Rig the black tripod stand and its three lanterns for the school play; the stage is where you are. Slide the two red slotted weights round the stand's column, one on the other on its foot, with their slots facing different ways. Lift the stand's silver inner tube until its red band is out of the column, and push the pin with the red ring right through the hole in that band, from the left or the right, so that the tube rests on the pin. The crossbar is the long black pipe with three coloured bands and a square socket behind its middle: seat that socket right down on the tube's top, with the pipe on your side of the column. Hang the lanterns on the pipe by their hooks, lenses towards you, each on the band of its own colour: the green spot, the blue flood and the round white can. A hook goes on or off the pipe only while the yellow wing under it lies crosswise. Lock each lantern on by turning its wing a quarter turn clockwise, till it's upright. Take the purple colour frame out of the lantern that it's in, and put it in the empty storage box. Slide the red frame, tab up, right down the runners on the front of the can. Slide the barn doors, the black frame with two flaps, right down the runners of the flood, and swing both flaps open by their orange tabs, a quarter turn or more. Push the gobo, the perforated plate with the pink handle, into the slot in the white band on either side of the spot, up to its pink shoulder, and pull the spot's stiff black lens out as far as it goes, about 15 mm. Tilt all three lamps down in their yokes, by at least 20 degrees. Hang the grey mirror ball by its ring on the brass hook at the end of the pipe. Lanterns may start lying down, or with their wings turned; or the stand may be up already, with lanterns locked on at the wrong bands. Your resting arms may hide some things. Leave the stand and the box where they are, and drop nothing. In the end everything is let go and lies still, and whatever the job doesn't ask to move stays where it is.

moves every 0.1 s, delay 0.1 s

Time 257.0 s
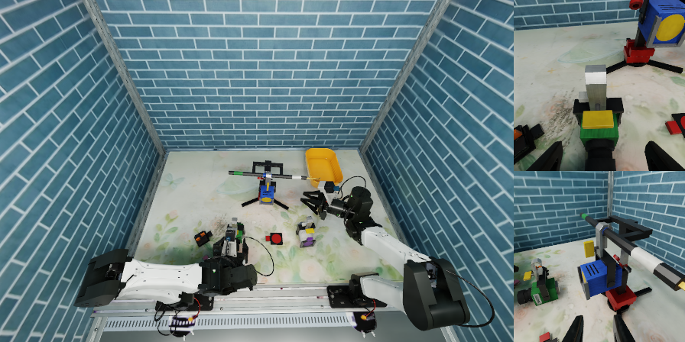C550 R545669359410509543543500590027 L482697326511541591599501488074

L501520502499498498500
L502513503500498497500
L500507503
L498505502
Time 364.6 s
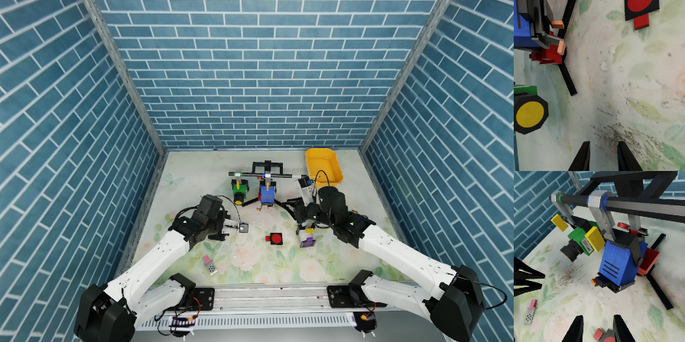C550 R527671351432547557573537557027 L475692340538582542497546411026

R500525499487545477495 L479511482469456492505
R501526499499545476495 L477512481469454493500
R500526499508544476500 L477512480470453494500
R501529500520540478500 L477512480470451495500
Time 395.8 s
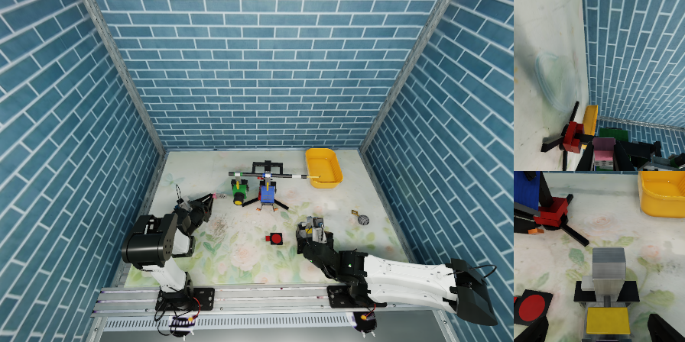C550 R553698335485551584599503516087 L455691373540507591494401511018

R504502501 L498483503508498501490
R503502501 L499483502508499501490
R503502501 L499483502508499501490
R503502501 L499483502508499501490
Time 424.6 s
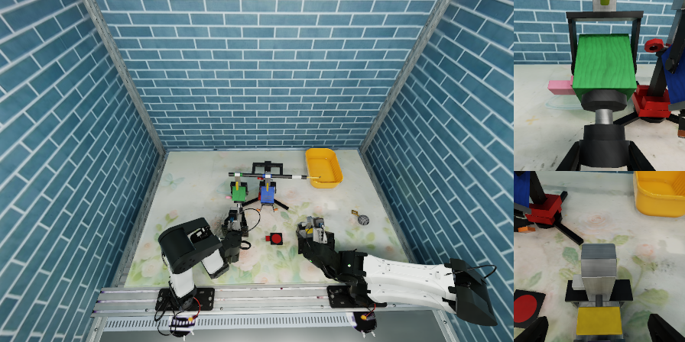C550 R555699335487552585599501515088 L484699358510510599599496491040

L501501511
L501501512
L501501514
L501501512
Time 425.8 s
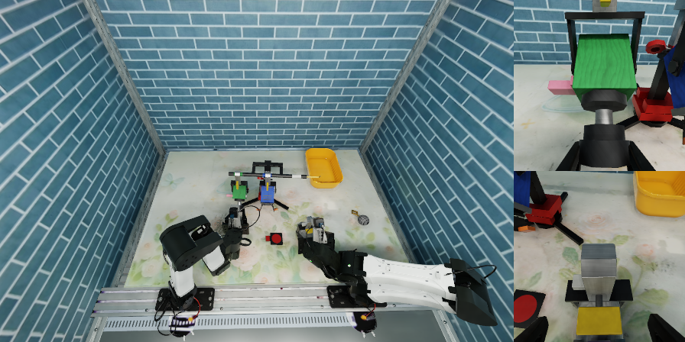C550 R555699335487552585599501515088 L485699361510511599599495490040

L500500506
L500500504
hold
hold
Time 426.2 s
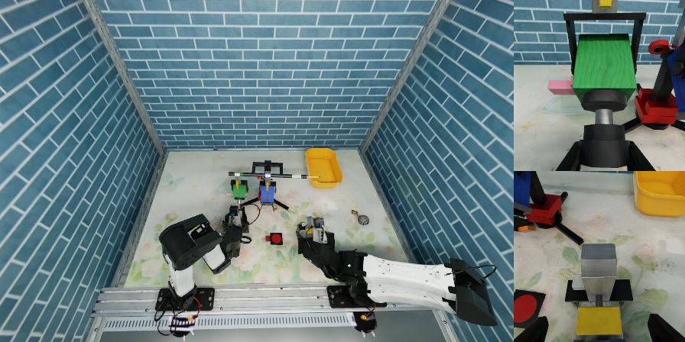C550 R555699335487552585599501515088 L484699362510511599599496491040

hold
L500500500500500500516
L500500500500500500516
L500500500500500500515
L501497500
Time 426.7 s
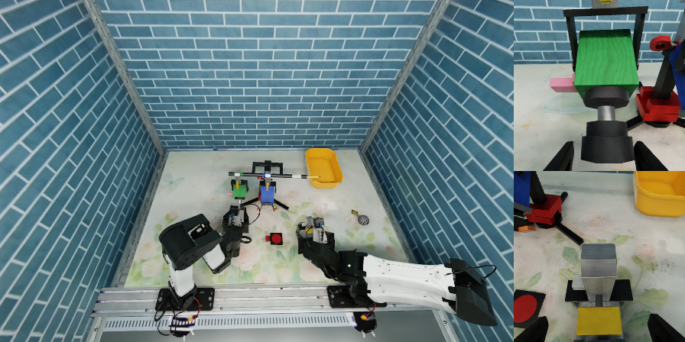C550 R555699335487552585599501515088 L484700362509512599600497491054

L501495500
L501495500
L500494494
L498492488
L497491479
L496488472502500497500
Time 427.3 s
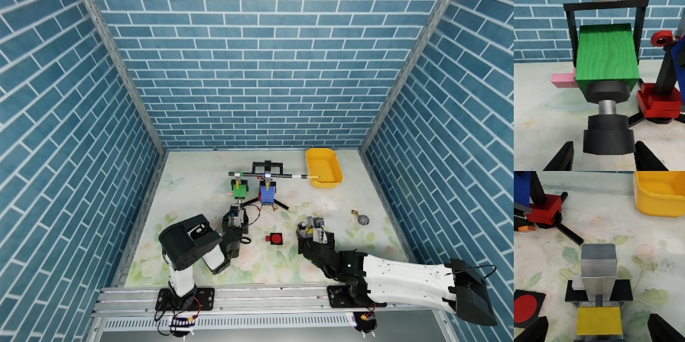C550 R555699335487552585599501515088 L484701361510514599600499490055

L497487471503499496500
L495489473502498496500
L494492479502497496500
L493492484502496496500
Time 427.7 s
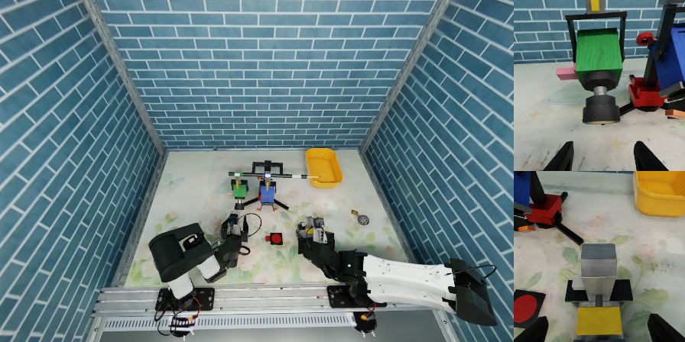C550 R555699335487552585599501515088 L484699352513513598599499487055

L493494490501496496500
L494494494501497496500
L495494496501497496500
L496496497501498496500
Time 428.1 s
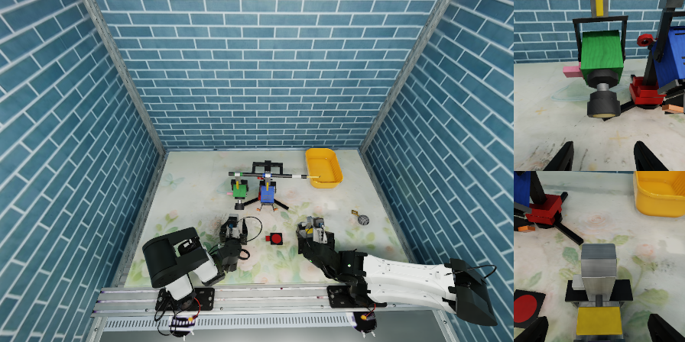C550 R555699335487552585599501515088 L483698350511513599599499489055

L497496497502499496500
L498494497502499496500
L498494497502499496500
L499494497502499496500
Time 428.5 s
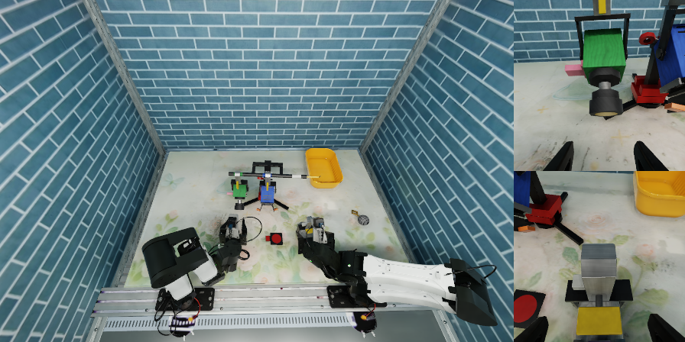C550 R555699335487552585599501515088 L483699350510513599599500490055

L499494497502499496500
L499494497502499496500
L499494497502499496500
L499494497502499496500
L499494498502499496500
L498494498502499496500
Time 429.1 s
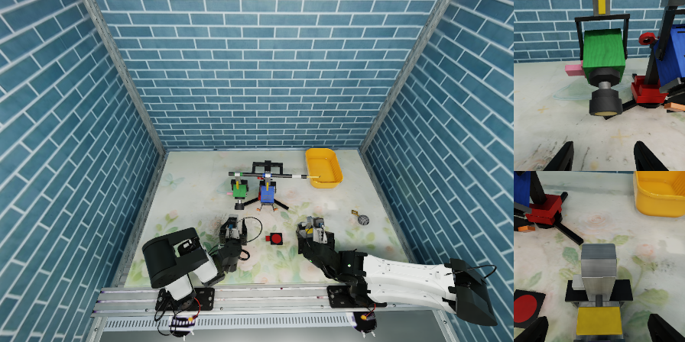C550 R555699335487552585599501515088 L483699349510513599600500490055

L499494498502499496500
L499494498502500496500
L499494498502500496500
L499494498502500496500
L500494499502500496500
L500494499502500496500
R500505501 L500494499502500496500
R500510503 L500494499502500496500
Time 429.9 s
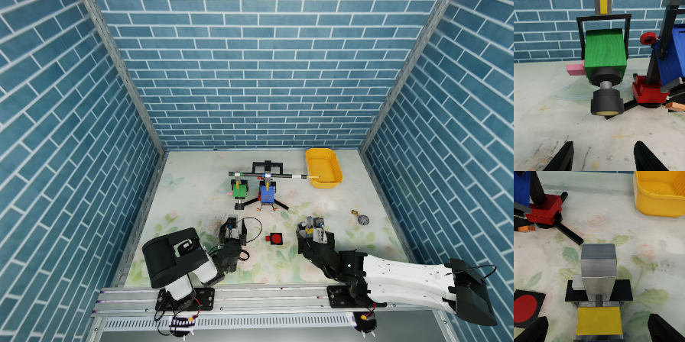C550 R555699335487552585599501515088 L482699349509513599600500490055

R500516506501501500500 L500494499502500496500
R500521508 L500494498502500496500
R499521509 L500495499501500496500
R496515511 L500496499501500497500
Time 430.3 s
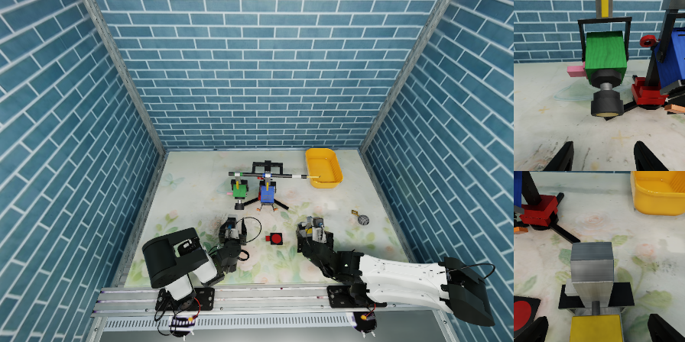C550 R555704338490551585599500511088 L482698349510512599600499490055

R495509510 L500496499
R494506507500497501500 L500497499
R495506503500497501500 L500497499
R497506500499497500500 L500497499
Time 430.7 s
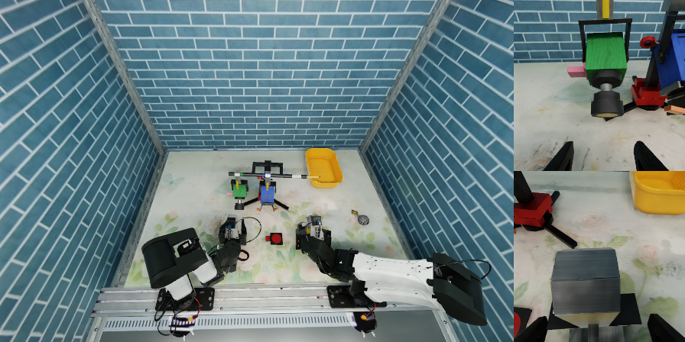C550 R554705341490550586599501511088 L482698349510512599600498490055

R499507498499497499500 L500497499
R500507498498498498500 L500497499
R501508497498498498500 L501497499
R501508497498498498500 L501498499
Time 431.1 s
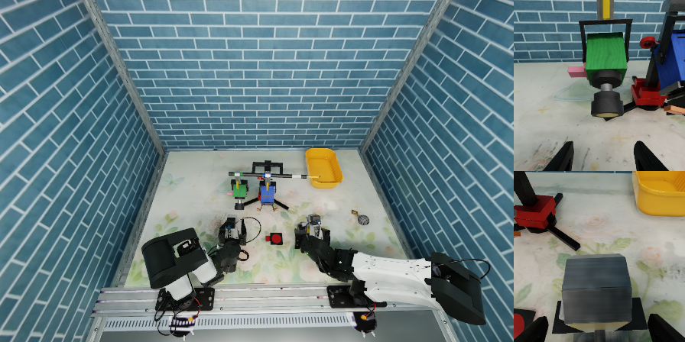C550 R554705341489550586599502512088 L482698349510512599599497490055

R501507497
R501507497
R501508497
R501507497
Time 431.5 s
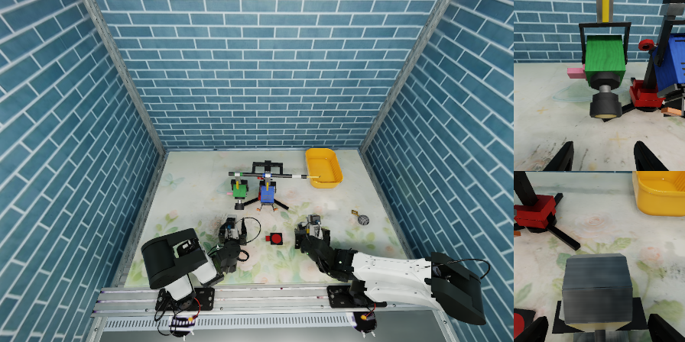C550 R554705341489550586599502512088 L483697349510511599599496490055

R501507497
R501507497
R501507497
R501507497
R501507497
R502506498
R501504499
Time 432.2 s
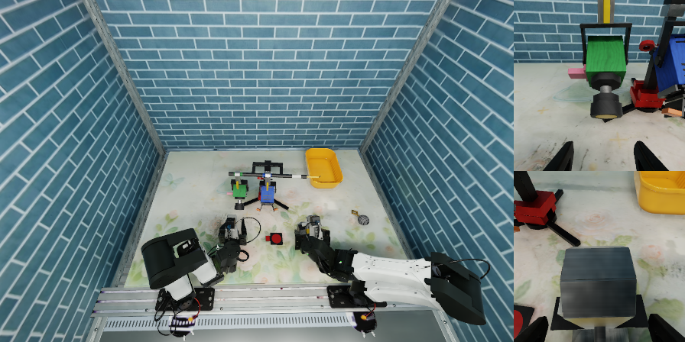C550 R554706341488551585599501513088 L483697349510511599599496490055

R500502499
hold
R500503502
R500504505
R500505507
R498505507
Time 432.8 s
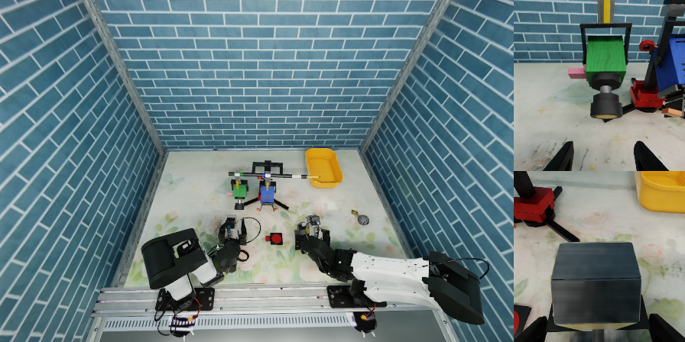C550 R554707341489552585599500513088 L483697349510511599599496490055

R497504507
R496503507
R497501505
R497500503
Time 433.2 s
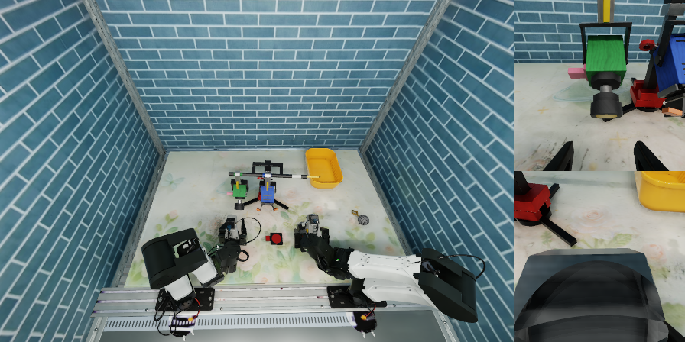C550 R554709343489552585599500513088 L483697349510511599599496490055

R498500501
hold
hold
hold
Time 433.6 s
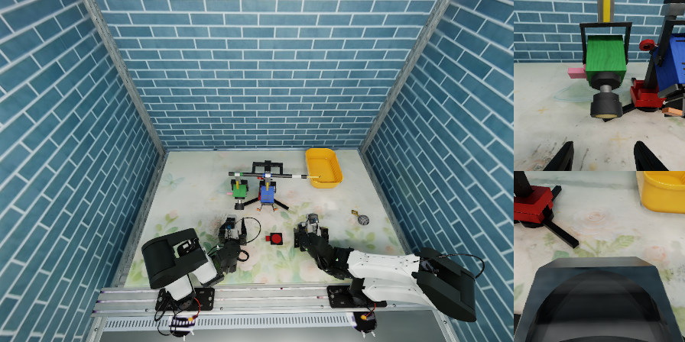C550 R554708344488551585599501513088 L483697349510511599599496490055

hold
R500501500500500500460
R500500500500500500460
R500500500500500500460
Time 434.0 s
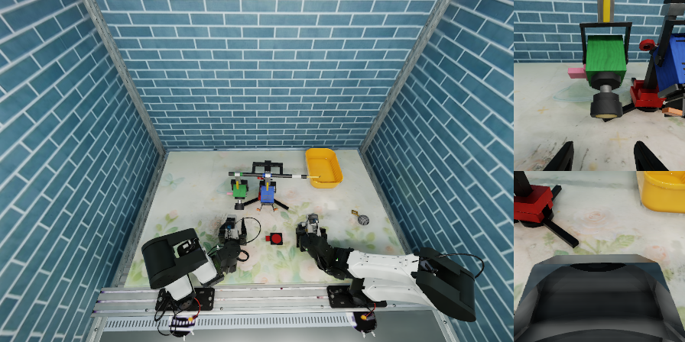C550 R554709344488551585599501514068 L483697349510511599599496490055

R499500500500500500460
R499500500500500500460
R499500500500500501460
R499500500
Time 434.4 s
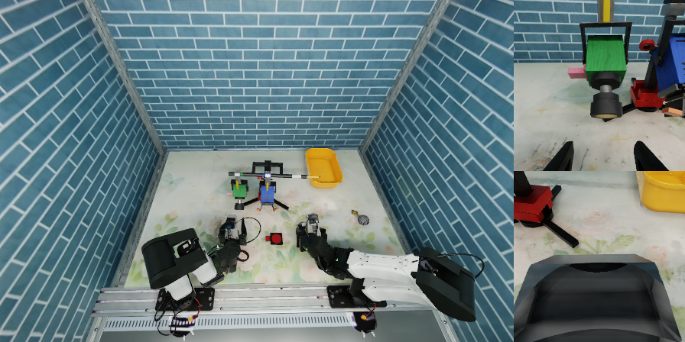C550 R554709344488551585599501514067 L483697349510511599599496490055

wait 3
R500494500 L502497501500503500500
R500488500 L504495501500505500500
R500476500 L508489501500511501500
R499464501 L511485501501516501500
R492452508503504501490 L512484501501519503500
R484444513504507501490 L515488500500522505500
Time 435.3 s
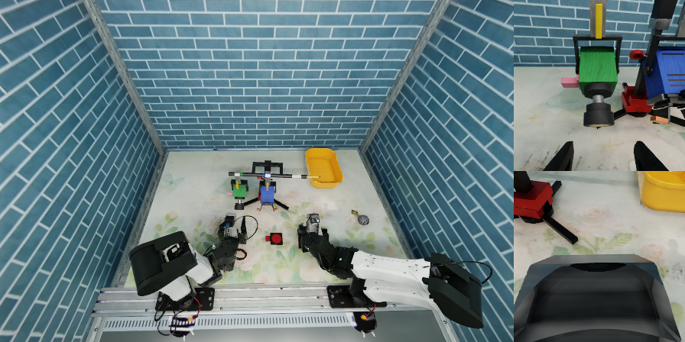C550 R554706343488554583599499515067 L484693349518509598598493482055

R485450514504509501490 L516492499499521506500
R485453515505511500490 L517494497499521506500
R488454515505514499490 L517497497498521507500
R487453516505514499490 L517496497499520507500
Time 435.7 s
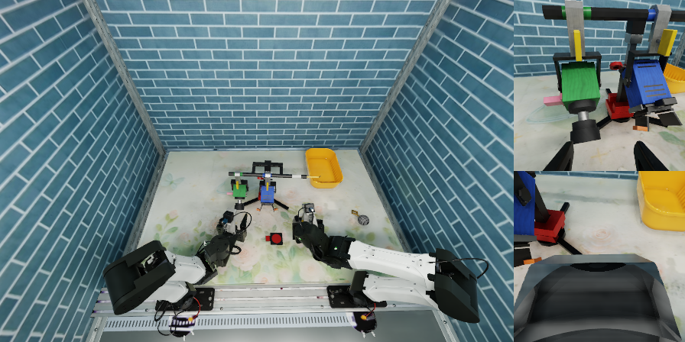C550 R548694346492555583599498511067 L487687350534507594594493466055

R485448517507515500490 L518491497500522506500
R486446518507516500490 L521487497500524505500
R494459512507513500490 L518487498501519503500
R501467516507511500490 L521484497501521503500
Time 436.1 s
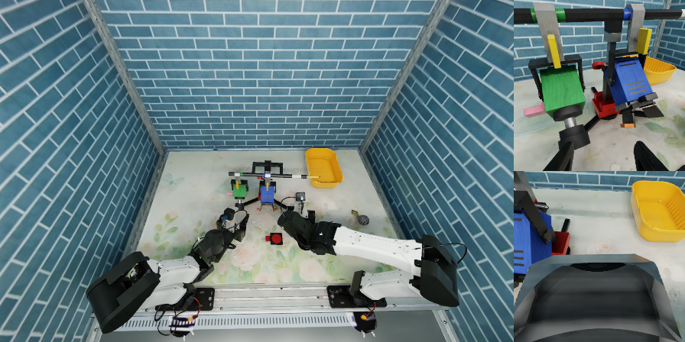C550 R540683351500554584600497502067 L489685350549510587587496451055

R508475520506509499490 L522484497501523504500
R507477523506507499490 L521477498502526503500
R505475523507506501490 L522473497503528502500
R502476515507503502490 L523475493502530502500
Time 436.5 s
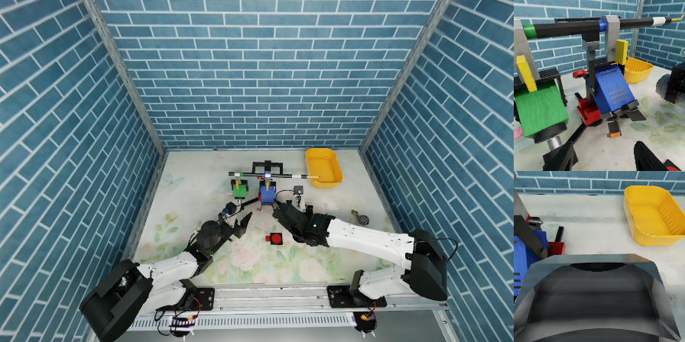C550 R541682356507555584600495495067 L493681351564511576577497436055

R498476511507502503490 L523478491502529502500
R496477508507502503490 L519482490502524502500
R496478507507502503490 L517486491502521502500
R496478507506502503490 L513488492502518502500
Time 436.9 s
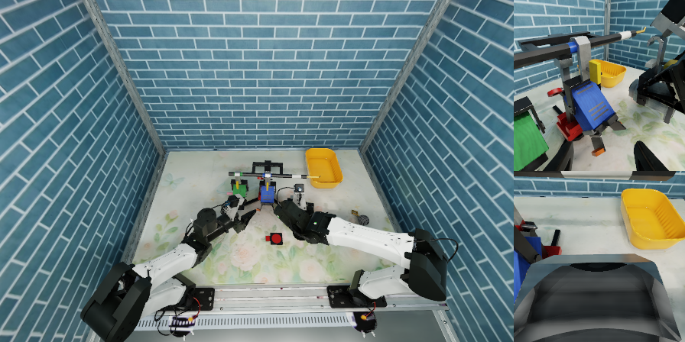C550 R541681357508554584600494495067 L498676350579511560561498421055

R496477507506502503490 L511487495502516501500
R497477507506502503490 L508486496503512500500
R497477506506502503490 L507486497503511500500
R498478506506502503490 L507486497503511500500
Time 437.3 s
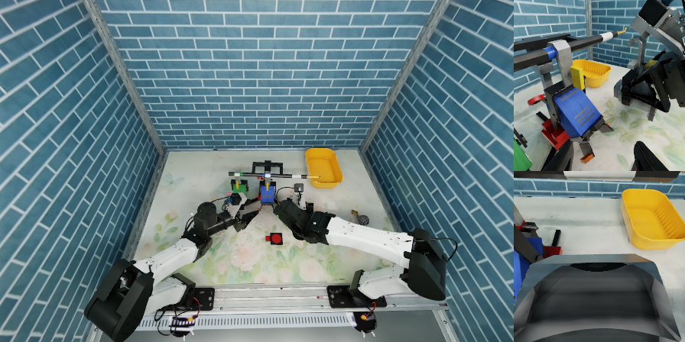C550 R541681357508554584600494495067 L500675349586512550551498414055

R498478506506502503490 L505485499503510500500
R498478506506502503490 L505485499504509500500
R498478506506502503490 L504487499503508500500
R498478506506502503490 L503489499503506500500
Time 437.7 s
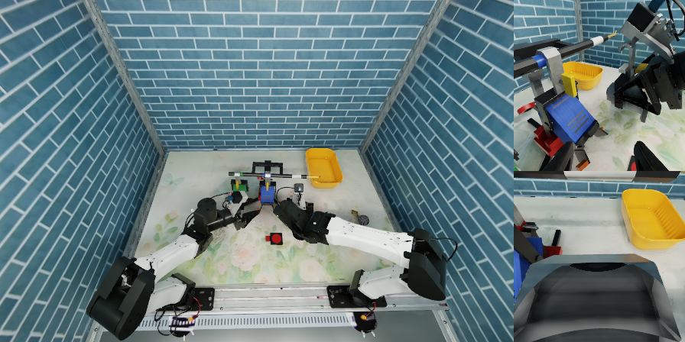C550 R541681357508554584600494495067 L502673349589512543544498410055

R498480506506502503490 L501490500503504500500
R500485504505502502490 L500491500503503500500
R502490502504502501490 L500490501503502500500
R503492501503502500490 L500490501504502500500
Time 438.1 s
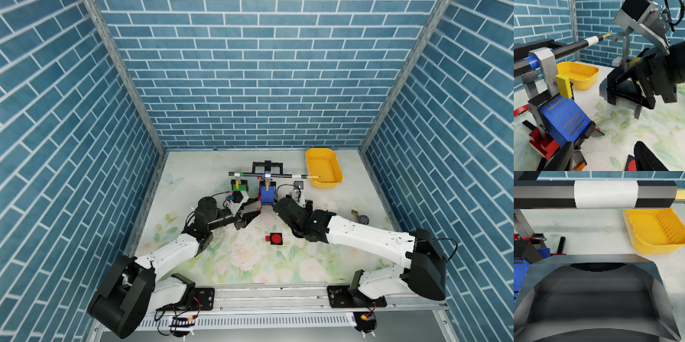C550 R540678359506552585600496495067 L503673348590513541541497409055

R503492501503502500490 L500489502504502500500
R503492501503502500490 L500489502504502500500
R503493501503502500490 L500489502504502499500
R503493501503502500490 L499489502503502499500
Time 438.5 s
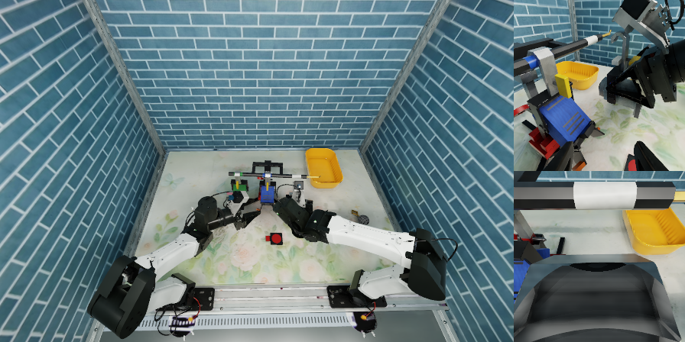C550 R540677359507552585600496494067 L503673348590513541541498409055

R502493501503502501490 L499489502503502499500
R502494501 L499489502504502499500
R501494501 L500489501504502499500
R501495501 L500489502504501499500
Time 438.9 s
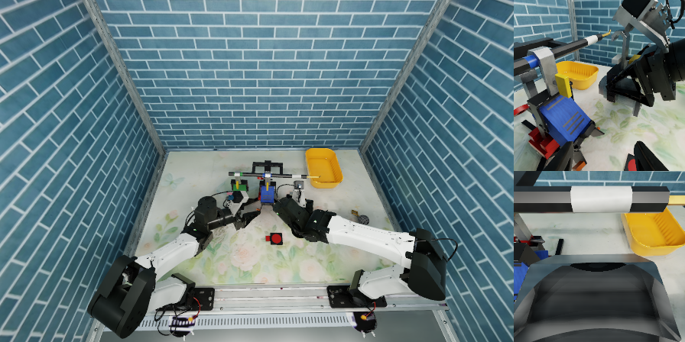C550 R540677359508551586600496494067 L502673348591513540541498409055

R501495501 L500489502504501499500
R501494501 L500489502504501499500
R501495501 L500489502504501499500
R501495500 L500489502504501499500
R501495500 L500489502504501499500
R501495501 L499491501503501500500
R501495501 L499494500
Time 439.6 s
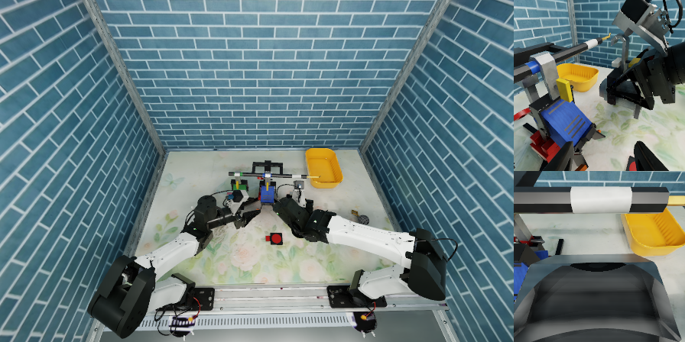C550 R540677359508551586600496494067 L503671349591512540541499409055

R501495501 L500497499
R501495500
R501495501
R501495501
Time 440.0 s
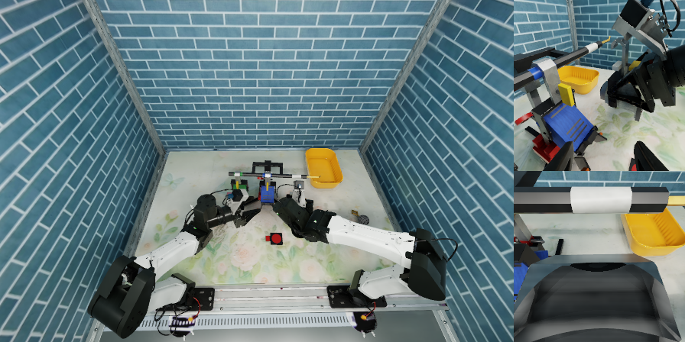C550 R540677359508551586600496493067 L503670349591512540540501408055

R501495501
R501495500
R501495500
R501495501
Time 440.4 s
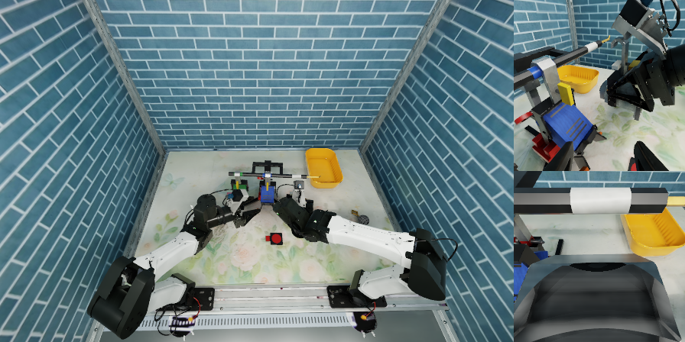C550 R540677359508551586600496493067 L502670349591512540540500408055

R501495501
R501495501
R501495507
R502494513
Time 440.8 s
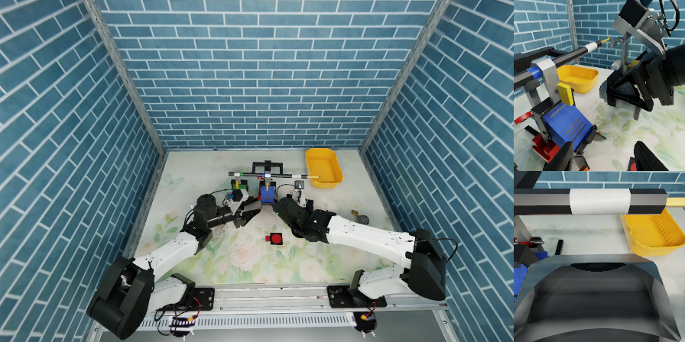C550 R540677359508550586600496493067 L502670349591512540540500408055

R502494517
R500496517
R496500511
R493503509498497500490
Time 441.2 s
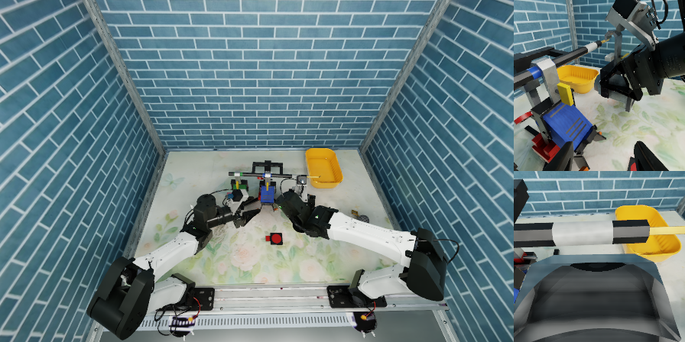C550 R543674363511548587599497490067 L502670349591512540540500408055

R493504509498497500490
R494504510498497501490
R495503510499497501490
R494503510499497502490
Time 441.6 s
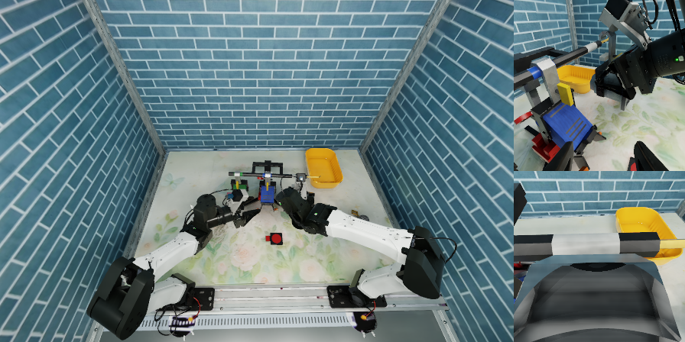C550 R543674366511548587599495490067 L502670349591512540540500408055

R493503509499497502490
R493503506499497502490
R493503504499497502490
R493502502499497502490
